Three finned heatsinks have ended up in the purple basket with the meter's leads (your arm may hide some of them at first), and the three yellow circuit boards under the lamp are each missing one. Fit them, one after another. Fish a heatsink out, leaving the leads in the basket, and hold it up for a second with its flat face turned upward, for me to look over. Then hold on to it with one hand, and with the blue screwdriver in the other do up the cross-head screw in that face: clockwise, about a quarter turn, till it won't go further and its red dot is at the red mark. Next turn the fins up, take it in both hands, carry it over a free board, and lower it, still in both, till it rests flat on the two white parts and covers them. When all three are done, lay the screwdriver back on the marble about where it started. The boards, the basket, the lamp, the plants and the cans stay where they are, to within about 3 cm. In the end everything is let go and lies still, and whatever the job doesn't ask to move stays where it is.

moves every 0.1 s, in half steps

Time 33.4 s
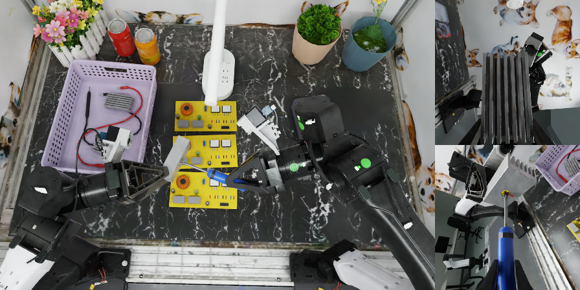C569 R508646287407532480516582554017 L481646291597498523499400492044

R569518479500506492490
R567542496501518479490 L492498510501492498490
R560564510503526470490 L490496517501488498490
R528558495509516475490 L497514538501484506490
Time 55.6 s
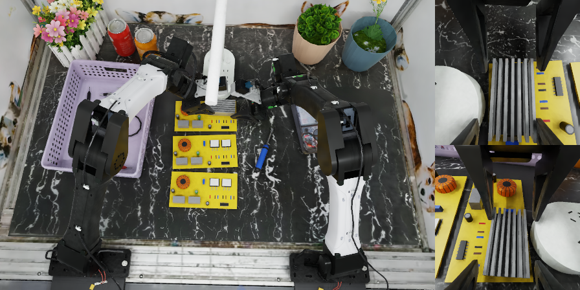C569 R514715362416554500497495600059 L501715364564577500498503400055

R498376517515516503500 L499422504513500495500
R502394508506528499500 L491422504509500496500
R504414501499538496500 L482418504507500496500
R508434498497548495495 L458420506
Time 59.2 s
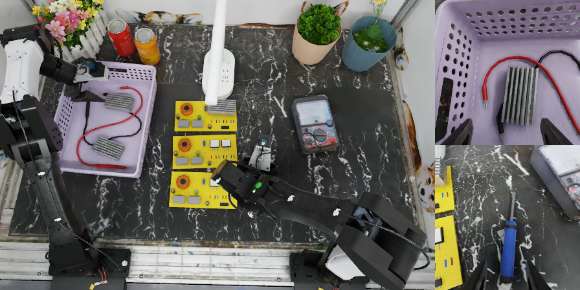C569 R534713320522568570597495475041 L423707370563577503493509401067

R509498502514512505500 L495514479485498495500
R504490507512510507500 L496510476485498495500
R502486510512508507500 L498508476485498495500
R499480513512508507500 L500508475485498495500
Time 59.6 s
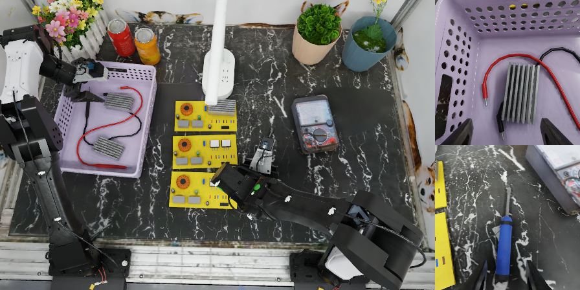C569 R535714319524568569596495472041 L423708370564577503493509401067

R499480513512506507500 L501506477485498495500
R499480513512506507500 L501506477485500495500
R499480513512506505500 L501504477485498495500
R498482511512504505500 L501504477487498497500
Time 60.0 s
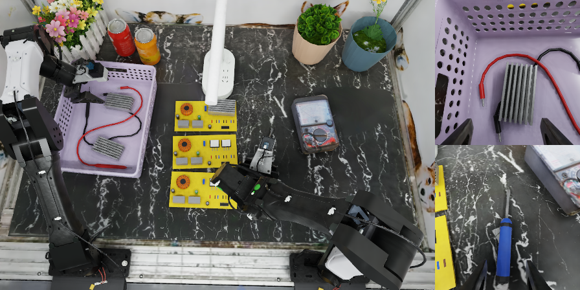C569 R535714319524567570596496471041 L423708369564577500494506400067

R498484509510504506500 L502502481491500498500
R498488507507502504500 L503500487494500499500
R499490502 L502496493
R498494500 L501496498
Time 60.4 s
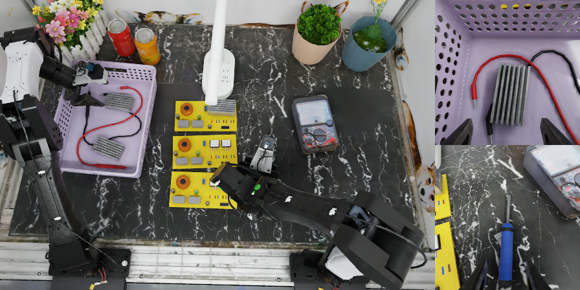C569 R535712320524564573595499469041 L423709367565576498494502400067

L500496500
L500496502
L500494502
L500494502
L500494502
L500494502
L500496502
L500496502
L500496502
R505514513498502500500 L502514501505504497500
R508524525498504500500 L502528501507508496500
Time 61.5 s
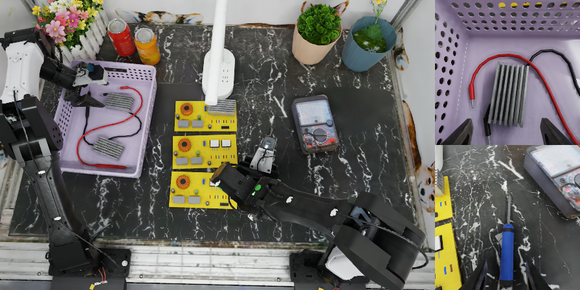C569 R534712321524564573595500469041 L423710367565576496493501400067

R509528531498506499500 L503532503509510494500
R508538523495504497500 L502530510511508495500
R501538512 L503532512509504496500
R498534509 L502536510507502496500
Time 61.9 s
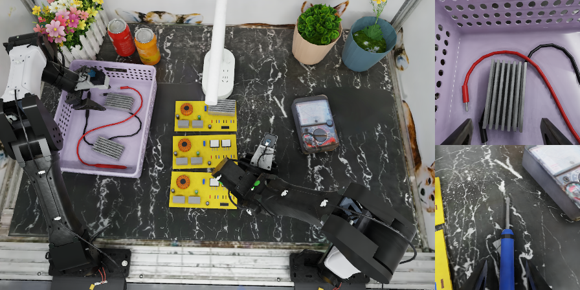C569 R535716323526564573594500467041 L423714366565576496490503401067

R499534506 L505534511505502495500
R501534504 L503528514507502496500
R501528504 L505524511505502495500
R501528504 L506528509503500495500
